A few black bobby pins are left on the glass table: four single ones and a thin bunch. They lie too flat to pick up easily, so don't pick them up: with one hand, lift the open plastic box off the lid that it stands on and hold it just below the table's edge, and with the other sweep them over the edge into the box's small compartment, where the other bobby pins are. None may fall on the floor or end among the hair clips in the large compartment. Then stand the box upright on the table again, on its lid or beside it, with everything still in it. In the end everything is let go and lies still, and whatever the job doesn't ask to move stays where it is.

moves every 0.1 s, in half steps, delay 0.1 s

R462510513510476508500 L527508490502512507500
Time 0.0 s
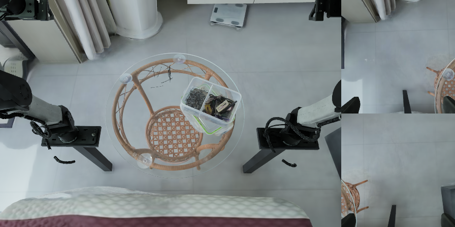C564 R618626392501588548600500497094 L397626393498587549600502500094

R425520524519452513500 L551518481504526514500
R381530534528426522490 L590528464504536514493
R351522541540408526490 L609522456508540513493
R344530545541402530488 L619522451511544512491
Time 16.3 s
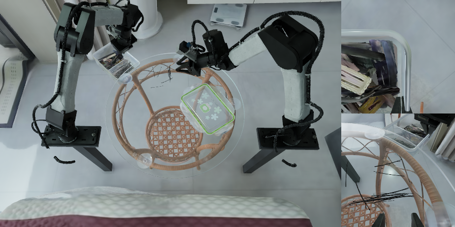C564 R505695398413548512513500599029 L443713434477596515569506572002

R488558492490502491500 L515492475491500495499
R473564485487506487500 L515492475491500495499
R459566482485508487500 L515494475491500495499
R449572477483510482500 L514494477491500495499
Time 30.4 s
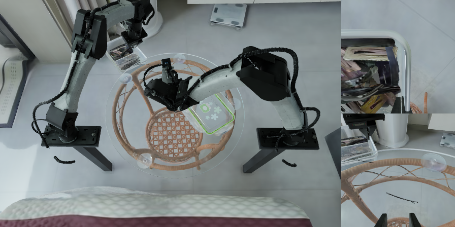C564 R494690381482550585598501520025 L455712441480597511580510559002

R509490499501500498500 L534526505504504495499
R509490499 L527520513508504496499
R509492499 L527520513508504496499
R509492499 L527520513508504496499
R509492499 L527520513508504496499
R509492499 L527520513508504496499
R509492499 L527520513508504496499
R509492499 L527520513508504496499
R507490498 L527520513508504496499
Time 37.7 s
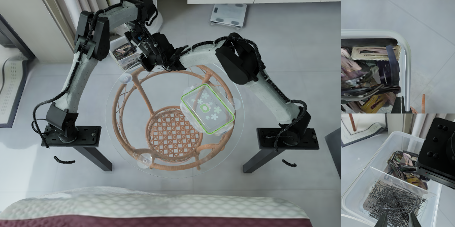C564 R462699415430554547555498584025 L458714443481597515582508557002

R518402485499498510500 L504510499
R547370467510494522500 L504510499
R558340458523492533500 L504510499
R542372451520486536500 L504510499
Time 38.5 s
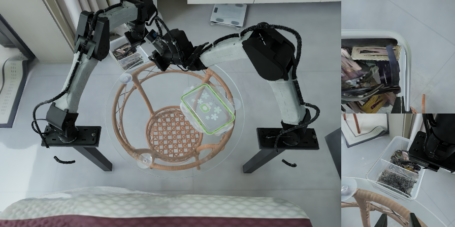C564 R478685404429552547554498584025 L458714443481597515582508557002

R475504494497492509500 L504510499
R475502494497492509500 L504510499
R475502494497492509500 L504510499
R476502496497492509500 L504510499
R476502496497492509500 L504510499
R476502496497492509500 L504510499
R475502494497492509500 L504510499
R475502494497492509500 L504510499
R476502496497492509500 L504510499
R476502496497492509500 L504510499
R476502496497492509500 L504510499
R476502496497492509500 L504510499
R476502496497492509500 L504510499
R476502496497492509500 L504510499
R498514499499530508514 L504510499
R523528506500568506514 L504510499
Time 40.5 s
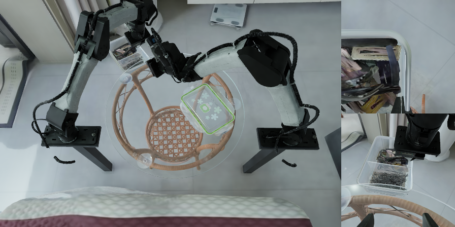C564 R480685401449551569580499560057 L458714443481597515582508557002

R589508498509598484523 L504510499
R587508491510590482515 L504510499
R564514485506568487513 L504510499
R544518487504548489506 L504510499
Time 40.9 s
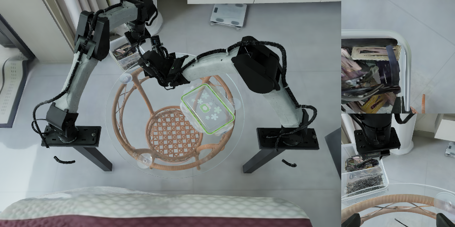C564 R485683400482550585598498522085 L458714443481597515582508557002

R528520492503526492500 L504510499
R513516500501512496500 L504510499
R510506501501504496500 L504510499
R508498503501502498500 L504510499
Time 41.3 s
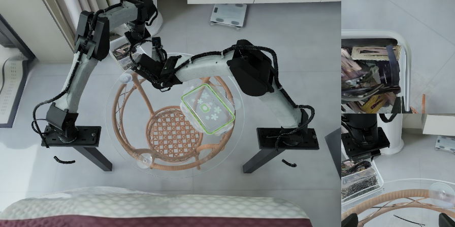C564 R486683399490550586599501511089 L458714443481597515582508557002

R506498502 L504510499
R506498502 L504510499
R506498500 L504510499
R506498500 L504510499
R506498500 L504510499
R506498500 L504510499
R506498500 L504510499
R504498499 L504510499
R506498500 L504510499
R504498499 L504510499
R506498500 L504510499
R506498500 L504510499
R506498502 L504510499
R492496504492466493485 L504510499
R477494505480432489485 L504510499
R478502497470404482476 L504510499
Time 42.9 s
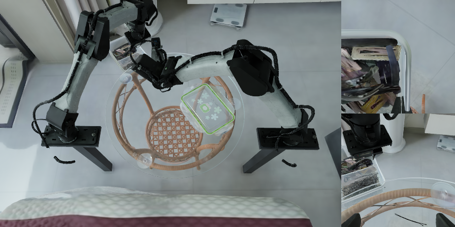C564 R486685398486553584598499517079 L458714443481597515582508557002

R473488499466392480484 L504510499
R480482491465392478476 L504510499
R490488480463392473483 L504510499
R508532469459400465475 L504510499
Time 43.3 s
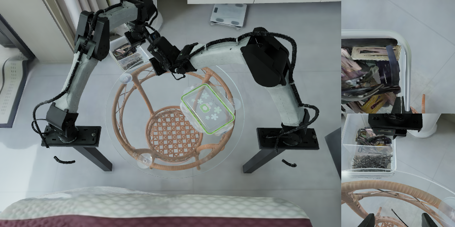C564 R486688401462570560582495557048 L458714443481597515582508557002

R519560468454406461484 L504510499
R520560473458418467476 L504510499
R523568474460426468484 L504510499
R532572466460430468487 L504510499
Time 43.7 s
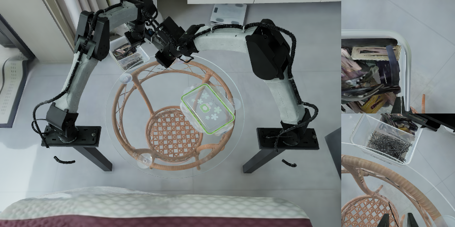C564 R487689404455583532554497584016 L458714443481597515582508557002

R532560466461432470495 L504510499
R516556482474446483500 L504510499
R505558497486462491500 L504510499
R500570500492478497500 L504510499
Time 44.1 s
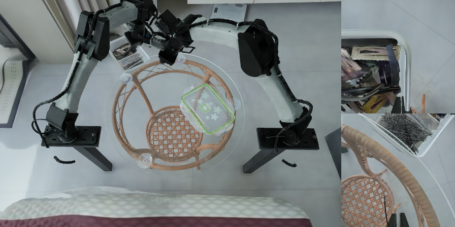C564 R489695405458590512530502595004 L458714443481597515582508557002

R491574503497488501500 L504510499
R488538485496494505500 L504510499
R485504468494498506500 L504510499
R498518449491500497500 L504510499
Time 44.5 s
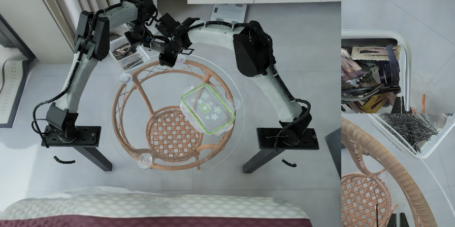C564 R488700406458590511526501596004 L458714443481597515582508557002

R511530436491504489500 L504510499
R511534422492502487500 L504510499
R512536411490500484500 L504510499
R517536411490500486500 L504510499
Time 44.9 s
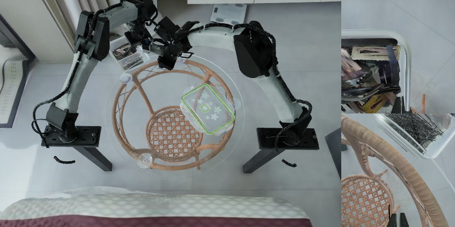C564 R487700402458590512528500596004 L458714443481597515582508557002

R520536414490502486500 L504510499
R526536414490504486500 L504510499
R528536415490504486500 L504510499
R535538413488502485500 L504510499
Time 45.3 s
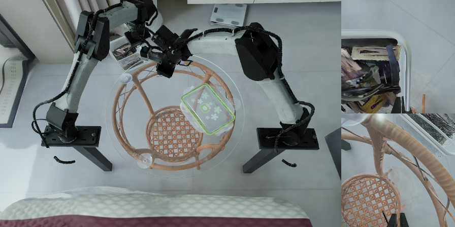C564 R486700393458590513529499596004 L458714443481597515582508557002

R540536412488502485500 L504510499
R541470446493504489500 L504510499
R540404480498508493500 L504510499
R515374520515516530506 L504510499
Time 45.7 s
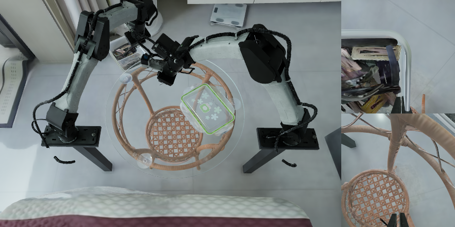C564 R488699384460591512529501596004 L458714443481597515582508557002

R482354549536522571506 L504510499
R499382552542530590510 L504510499
R517418552543534594507 L504510499
R525440546539534587509 L504510499
